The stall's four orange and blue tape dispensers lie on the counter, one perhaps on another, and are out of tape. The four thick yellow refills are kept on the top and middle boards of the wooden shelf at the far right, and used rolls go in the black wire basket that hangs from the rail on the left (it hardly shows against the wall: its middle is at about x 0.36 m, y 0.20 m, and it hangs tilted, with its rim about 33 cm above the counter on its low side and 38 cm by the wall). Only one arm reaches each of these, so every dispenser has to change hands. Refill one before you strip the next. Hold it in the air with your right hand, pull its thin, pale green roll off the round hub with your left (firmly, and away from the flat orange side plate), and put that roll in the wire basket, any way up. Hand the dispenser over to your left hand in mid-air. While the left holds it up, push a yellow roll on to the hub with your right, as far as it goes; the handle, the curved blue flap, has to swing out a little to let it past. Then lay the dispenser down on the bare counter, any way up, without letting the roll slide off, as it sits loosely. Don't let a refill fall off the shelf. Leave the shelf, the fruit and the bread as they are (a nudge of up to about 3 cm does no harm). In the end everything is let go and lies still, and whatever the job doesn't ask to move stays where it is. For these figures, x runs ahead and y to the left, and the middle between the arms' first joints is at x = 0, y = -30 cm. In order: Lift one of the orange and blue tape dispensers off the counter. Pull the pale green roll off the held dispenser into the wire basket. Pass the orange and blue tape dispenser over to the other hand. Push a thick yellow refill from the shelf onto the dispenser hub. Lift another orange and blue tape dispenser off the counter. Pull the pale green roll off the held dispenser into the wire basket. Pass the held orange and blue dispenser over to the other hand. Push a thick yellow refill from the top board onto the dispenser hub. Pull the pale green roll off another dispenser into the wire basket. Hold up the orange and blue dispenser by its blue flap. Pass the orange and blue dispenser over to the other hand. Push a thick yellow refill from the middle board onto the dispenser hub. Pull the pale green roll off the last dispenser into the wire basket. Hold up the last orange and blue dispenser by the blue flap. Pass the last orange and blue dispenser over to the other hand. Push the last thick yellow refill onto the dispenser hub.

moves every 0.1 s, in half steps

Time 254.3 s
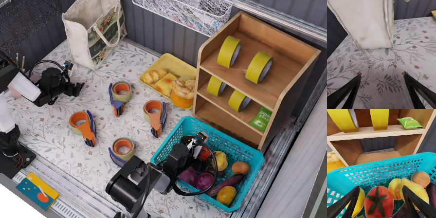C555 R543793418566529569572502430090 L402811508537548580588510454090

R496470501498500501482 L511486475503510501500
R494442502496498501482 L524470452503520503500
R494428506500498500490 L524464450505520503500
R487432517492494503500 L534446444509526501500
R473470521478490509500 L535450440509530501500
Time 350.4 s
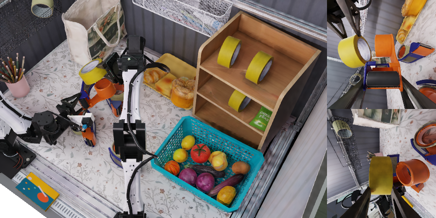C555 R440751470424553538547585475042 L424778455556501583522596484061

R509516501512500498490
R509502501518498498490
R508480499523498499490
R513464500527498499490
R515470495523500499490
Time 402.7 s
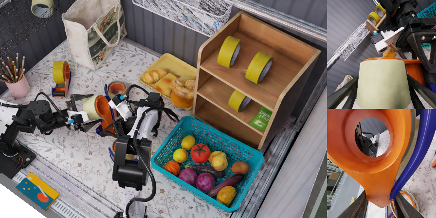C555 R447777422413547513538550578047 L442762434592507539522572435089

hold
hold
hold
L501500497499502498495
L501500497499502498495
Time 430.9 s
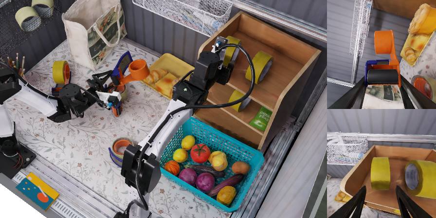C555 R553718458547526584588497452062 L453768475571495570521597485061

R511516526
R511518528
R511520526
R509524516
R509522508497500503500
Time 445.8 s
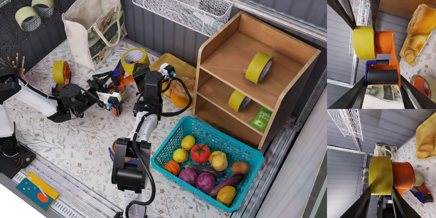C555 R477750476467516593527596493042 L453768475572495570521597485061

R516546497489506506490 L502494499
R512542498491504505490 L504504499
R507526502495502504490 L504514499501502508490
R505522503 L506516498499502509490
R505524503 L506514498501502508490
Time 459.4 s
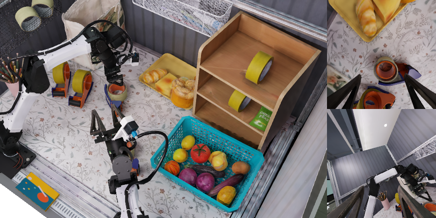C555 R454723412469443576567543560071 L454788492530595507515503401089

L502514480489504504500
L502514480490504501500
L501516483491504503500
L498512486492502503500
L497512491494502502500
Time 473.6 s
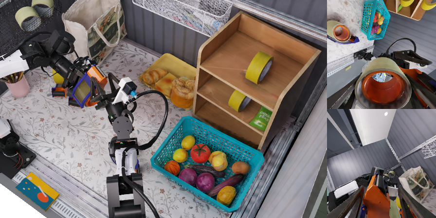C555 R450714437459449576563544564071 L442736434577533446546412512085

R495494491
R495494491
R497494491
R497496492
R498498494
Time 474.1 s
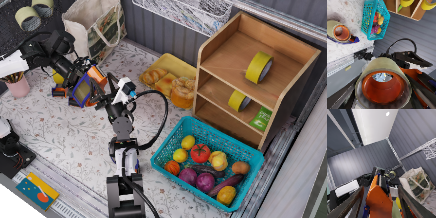C555 R449713436457448574563542565071 L442736434577533446546412512085

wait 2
R500504500
R501504502
R501504502
R501504502
R501504502
R501504502
R501504502
R501504502498500501460
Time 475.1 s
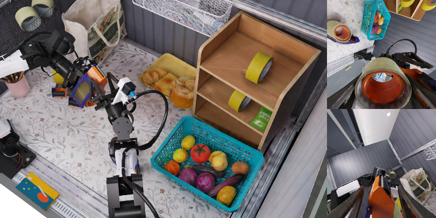C555 R449713436457448574563541566062 L442736434577533446546412512085

R501504502498500501460
R501504502498500501460
R501506502498502501460
R501504502498502501460
R501504502498502501460
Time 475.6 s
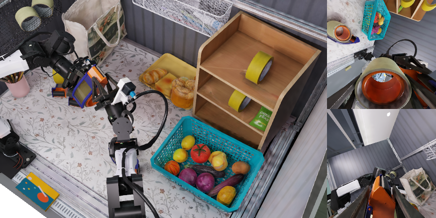C555 R449713436457448574563541566048 L442736434577534447546412512085

R501504502
R501504502
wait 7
R502502499 L497496505
R505504496 L494496513
R506506494 L492494513
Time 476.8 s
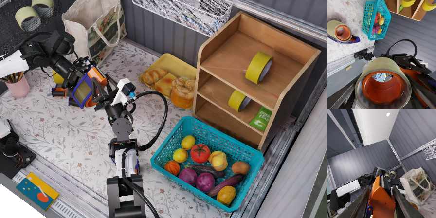C555 R449713436458448574563542565048 L441737434577534446547413512085

R510504491 L489492516
R511502488 L488488521
R515500487 L489482523
R515496487 L490480522
R518492486 L490476528498498494500
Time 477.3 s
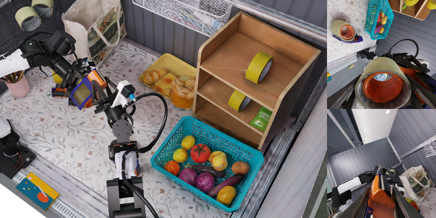C555 R448716435456450575563542565047 L440738433575536445549414510085

R522492482 L488474533497496492500
R524490484 L490472533497496492500
R523490486 L493474530497496492500
R511484488505498503490 L497482511
R501486491505494503490 L500492500
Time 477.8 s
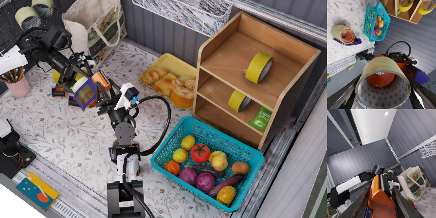C555 R452716434458450576565543563047 L438736439578534448546412512086

R499486492505494503490 L499494498
R499486492505494503490 L501494497
R499488492504496501490 L501496497
R498490494
R499492496
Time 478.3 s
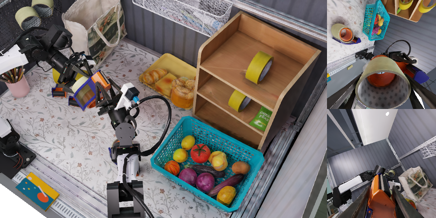C555 R452715433457449575563542565047 L438735438578533446546412512086

R499492496
R499492498
R499492498
R499492498
R499492498
R499494498
R499494498
R500494500
R500494500
R500494500
R502496499
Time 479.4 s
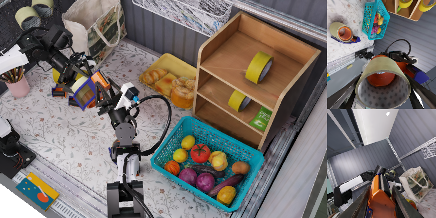C555 R452715433457449574563542565047 L438734438577532445545412512086

hold
L501502502
R503500495 L496500508
R508502491 L492498513
R510504486 L489496516
R511510484 L485496518
R510520486501500496490 L472494524502496506500
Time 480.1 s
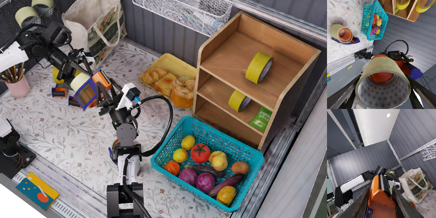C555 R453714431457448574564541566046 L437732441578532446544411511086

R509530489501502491490 L458492531503492508500
R499538509503506484490 L440486535508484510500
R487540523507508477490 L427482533511480513500
R480542534508510472490 L425484527511478513500
R476544548510512465490 L418482525520474515500
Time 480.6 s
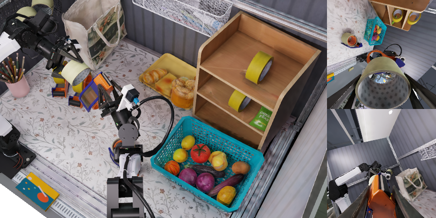C555 R453720435455452575569533564046 L427727451584536459544411512085

R473534551517514461490 L413484524527472517500
R476516537520512466490 L429488515524476515500
R474522542524514463490 L430490517528476516500
R471524545526516458490 L429494521533474517500
R466530557529516453490 L422492532540468518500
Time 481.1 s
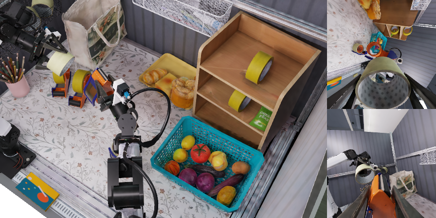C555 R448726445450455574579511561046 L415721457588544481545411505085

R466538562527516449490 L421488530544468519500
R468538561529516448490 L425488527545470521500
R465536560529516448490 L428490530545470521500
R463538559531516448490 L429494534544470524500
R463540561531516448490 L428496536544468525500
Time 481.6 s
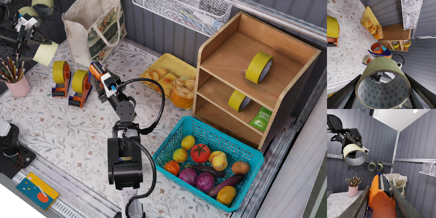C555 R442731457444460572582481554046 L403716462586550509551414491085

R464546563529516448490 L428492538544468525500
R465550566529514448490 L427490539545468527500
R463554567527514447490 L425486542544468530500
R463558567525514448490 L424486544544466532500
R461562568525512448490 L421486547540464533500
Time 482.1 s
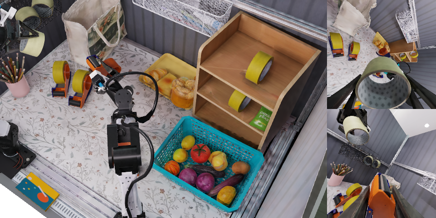C555 R435738471437464569574445538046 L391712469574553540564426481085

R462564569525512448490 L415484549540462533500
R462566569525510449490 L411478557541462535500
R463568567524510450490 L411476561540462537500
R466564557521508455490 L409476564538462540500
R468558551518506460490 L407476569537460541500
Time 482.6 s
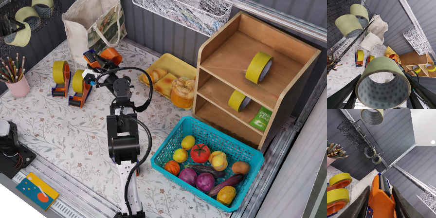C555 R430745484432469567557421522046 L377709478554554565579442482085

R475548533511504471490 L426484558528468533500
R483540518504502482490 L425484561524468534500
R488534508499502490490 L421482566523466537500
R491530505497500492490 L428482557521468531500
R491528505 L428488562518466536500
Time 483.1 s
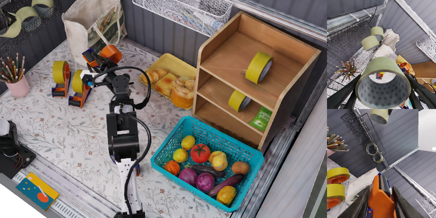C555 R428748487431472566550415517046 L367708487534554577589456491085

R491528505 L426492564515462539500
R493524504 L425502571511458545500
R494520502 L427508573507454548500
R498510501 L430516569506452549500
L430522567504450549500
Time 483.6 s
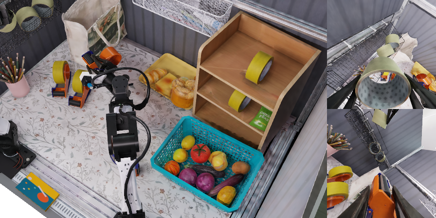C555 R427751487430475567549415519046 L359712498508559580597478507085

L429542566500452544500
L433556564496454539500
L440554555496458533500
L454552545499468523500
L463548533501476516500
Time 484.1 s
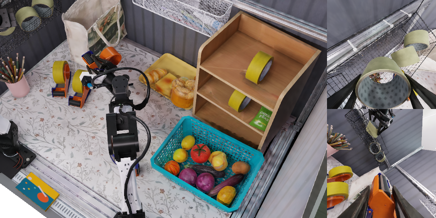C555 R427751487430475566548415519046 L352726508484566574597497524085

L470540523504480511500
L474528517507484508500
L475518513509486508500
L475510508509486508500
L484496509511488507500
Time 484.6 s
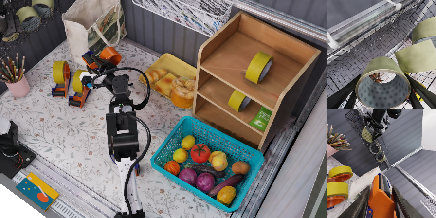C555 R427751487430475566548415519046 L352736511482568571597499525085

L487486513511488507500
L492486515511488507500
L490488514509488508500
L494488519509490508500
L492486521509488508500
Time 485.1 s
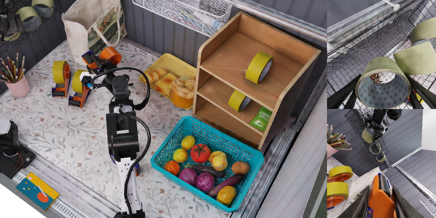C555 R427751487430475566548415519046 L353736512482568571597499525085

L493482523511488507500
L492480520511488507500
L487480513511488507500
L486480509509488508500
L485482507509488510500
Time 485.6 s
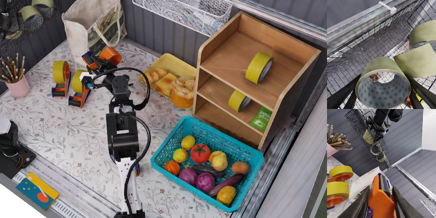C555 R427751487430475567548415519046 L354736515482568571597498526085

L485484505509488510500
L485486505509488508500
L482488504507490508500
L484492501504492507500
L489496499504494505500
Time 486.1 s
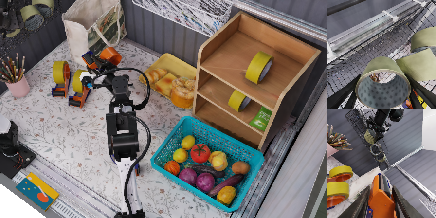C555 R427751487430475567548415519046 L353734516478565573596500529085

L496498499
hold
L501504496
L501506496
L501504496
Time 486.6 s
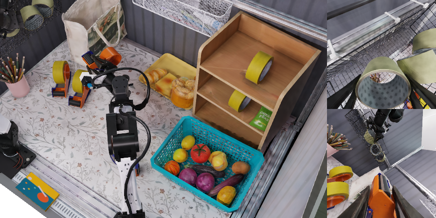C555 R427751487430475566549415519046 L352734516475564573595502531085

hold
L501496497
L501496497
hold
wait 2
L502500499499502498514
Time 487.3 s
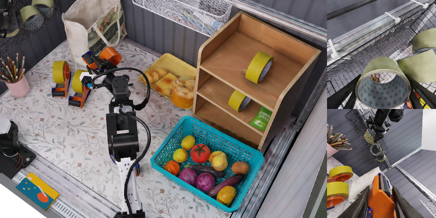C555 R427751487430475566549415519046 L352734516475564573595501531086

L502500499499502498505
hold
hold
hold
hold
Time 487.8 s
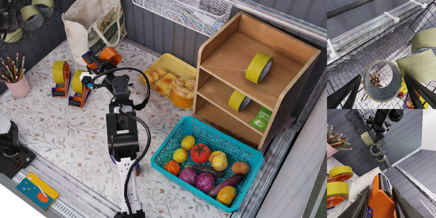C555 R427751487430475566549415519046 L352734516476564573595501530089

L497474492503500501500
L495450485507500502500
L513422468508506504500
L527416453505514509500
L552452447494526513500
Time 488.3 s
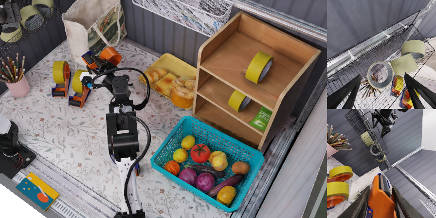C555 R427751487430475566549415519046 L356720512481557580597497525089

L565496447482532516500
L551528458477528518500
L554536461477530518500
L559534462480532517500
L556530467484530514500
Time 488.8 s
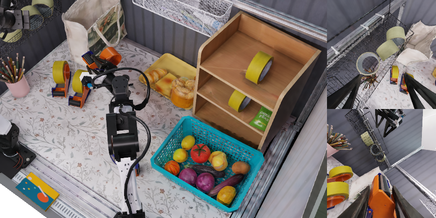C555 R427751487430475566549415519046 L369721504493563577600505504089

L560534465485534513500
L562542465484536514500
L560544470483532512500
L566542470485534511500
L568544469485536511500
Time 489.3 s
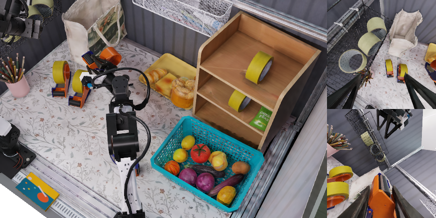C555 R427751487430475566549415519046 L381726497507568573598509483089

L563544469487534511500
L565540468487536511500
L568536465489538510500
L565532468490534509500
L571534466489536512495
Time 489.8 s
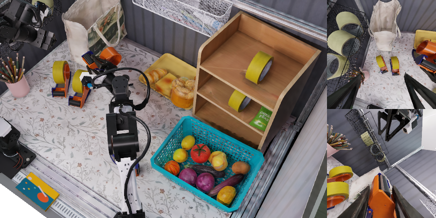C555 R427751487430475566549415519046 L394730490521572566591511460089

L573534465491536511495
L570534469489534512494
L573534467487536513494
L577534464486536515494
L572526464488534515495
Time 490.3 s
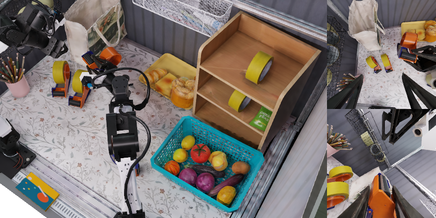C555 R427751487430475566549415519046 L408734482532576557579512440079

L567518461487532513500
L556516465487528513500
L550518467487526513500
L542522469488524515500
L528522476490518514500
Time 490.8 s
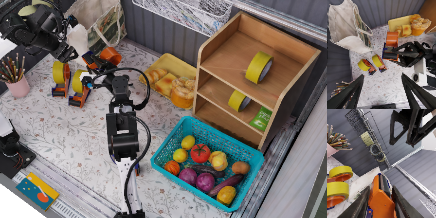C555 R427751487430475566549415519046 L418734476539579547568511427077

L522524484491514511500
L518528490493510511500
L519530494495508510500
L522532497495508510500
L523534499495508510500
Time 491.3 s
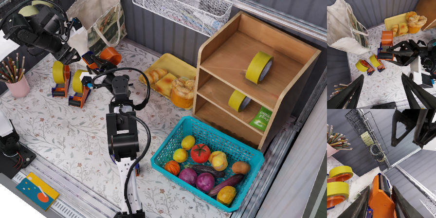C555 R427751487430475566549415519046 L420735474539580544564510424077

L523536501494508508500
L526536502494508508500
L522532501494508508500
L520528502496506508500
L515526501496504508500
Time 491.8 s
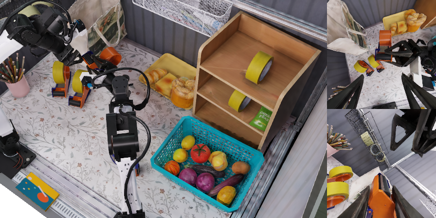C555 R427751487430475566549415519046 L422736474540581542563510423077

L513524502498504507500
L511524503498504507500
L511524503496504508500
L509520501498502507500
L506514500
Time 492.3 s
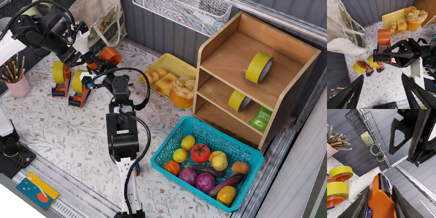C555 R427751487430475566549415519046 L423739475538583541561510422077

L502506499
hold
L497498503
L497498503
L496498501
L496498501
L496498501
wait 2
L508522516504504488500
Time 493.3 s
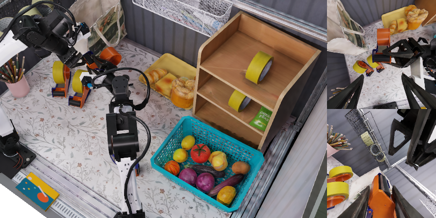C555 R427751487430475566549415519046 L424740474538583541561511421077

L518546528508508479500
L519538525508508479500
L533512529509508476500
L545494527511508475500
L537504524506508481500
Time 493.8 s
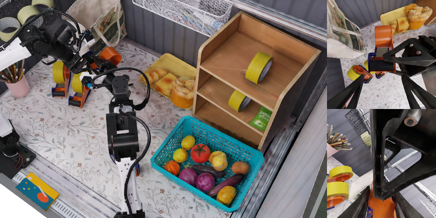C555 R427751487430475566549415519046 L426751479542581541559510420077

L527506517504506486500
L522502516504504486500
L521504512503504489500
L516508511499502492500
L516504511499502492500
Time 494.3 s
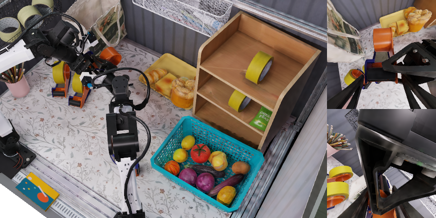C555 R427751487430475566549415519046 L429754481545578542558509419077

L516508511500502494500
L513510508
L505512503496500499500
L499508496496500501500
L498506494
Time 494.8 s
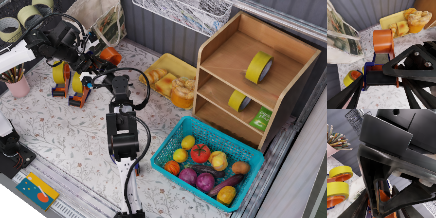C555 R427751487430475566549415519046 L430755482546578542559509419077

L496506495
L497506497
L497506497
L497504497
L497504497
L497504497
L499504496
L499504496
L499502496
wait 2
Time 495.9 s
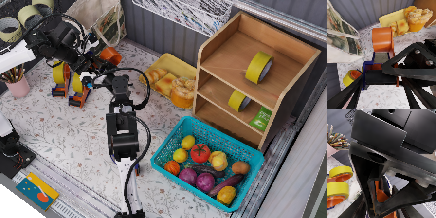C555 R427751487430475566549415519046 L430756481545579541558509419077

hold
hold
L500498500500498500460
L500498500500498500460
L503498497497500499460
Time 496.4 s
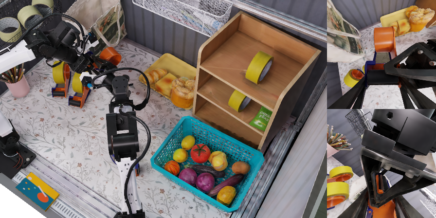C555 R427751487429475566548415519046 L429756482544579542559510420061

L502498499497500499460
L504498499497500499460
L503498497
L503498497
L504498499
L503498497
L503498497
hold
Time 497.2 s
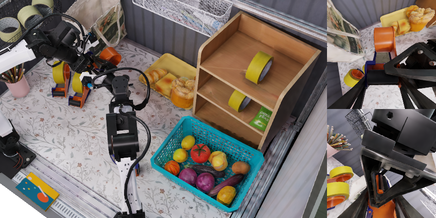C555 R427751487429475566549415519046 L429756482544579542559510420061

hold
R501500502500502500518
R501500502500502500518
R501500502500502500517
L501492508506500500490
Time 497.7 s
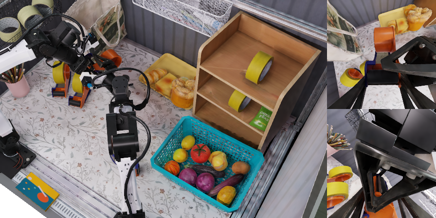C555 R427751487430474566549415518063 L429756480545581539559506420061

L499492511509500501490
L499492511509500501490
R517506488 L501492510508500499490
R536514475 L499492511508500499490
R558512460497506505500 L499492511508500499490
R575498452501512508500 L501494510506500500490
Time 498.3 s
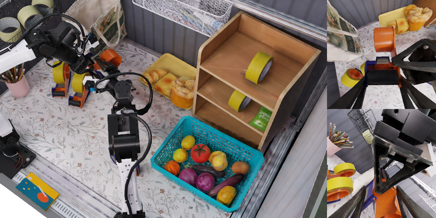C555 R432755483432476569549415519063 L429756481545580540559507420061

R573484453501512510500 L502494506
R574468457503520516500 L501496504
R575466460500524519500 L501496502
R566472470498522520500
R573476474497526522500
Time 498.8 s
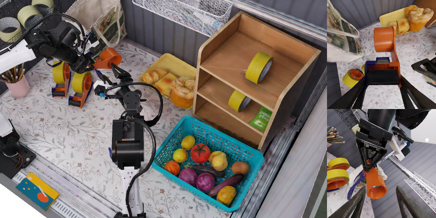C555 R446750476444471578558419511063 L429756481544580541559508420061

R582480473494528525500
R573490474492524521500
R579490472493524523500 L504502499506506498490
R582492469494524525500 L508506497512512498490
R580500467492524526500 L509512497516514499490
